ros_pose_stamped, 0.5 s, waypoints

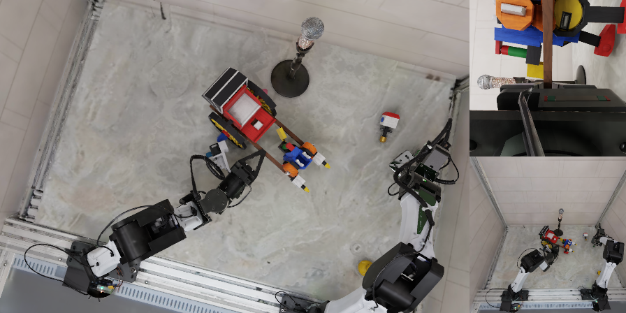R 483 -476 26, 40 -26 -88, 54 84 0, 9. L 392 -50 108, 88 -48 1, 1 -1 -100, 10. Camera 236 -15 1139, 13 3 -99, 24 -97 0
right_pose: {position: {x: 0.4826, y: -0.4759, z: 0.0258}, orientation: {x: 0.275, y: 0.930, z: -0.069, w: 0.235}}
right_gripper: {position: 0.0091}
left_pose: {position: {x: 0.3919, y: -0.0497, z: 0.1085}, orientation: {x: -0.361, y: 0.604, z: -0.610, w: 0.363}}
left_gripper: {position: 0.0098}

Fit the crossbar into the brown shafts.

right_pose: {position: {x: 0.3992, y: -0.3575, z: 0.1084}, orientation: {x: 0.199, y: 0.873, z: -0.166, w: 0.413}}
right_gripper: {position: 0.0000}
left_pose: {position: {x: 0.3917, y: -0.0500, z: 0.1085}, orientation: {x: -0.361, y: 0.604, z: -0.611, w: 0.363}}
left_gripper: {position: 0.0000}
